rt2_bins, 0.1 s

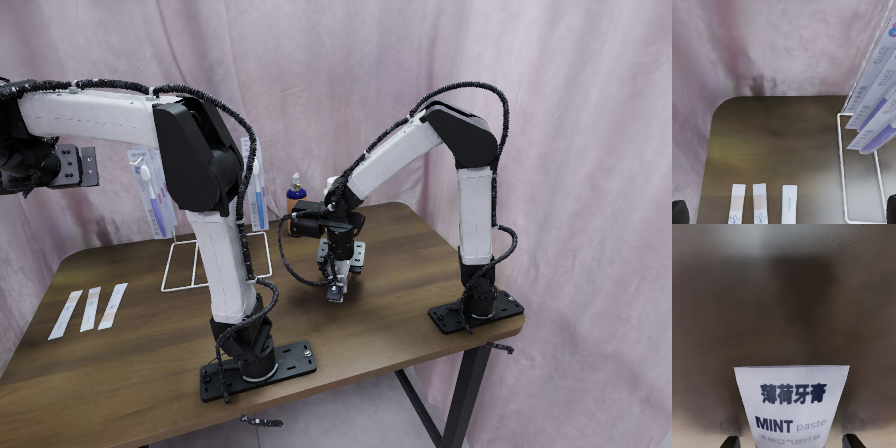R 199 3 17, 30 -13 -94, 45 89 2, 47. L 279 507 300, 83 1 -56, 0 -100 -2, 94. Camera -458 237 559, 82 -27 -50, -32 -95 0

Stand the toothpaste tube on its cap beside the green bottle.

0 128 128 128 128 128 128 148 128 128 128 128 128 128 0
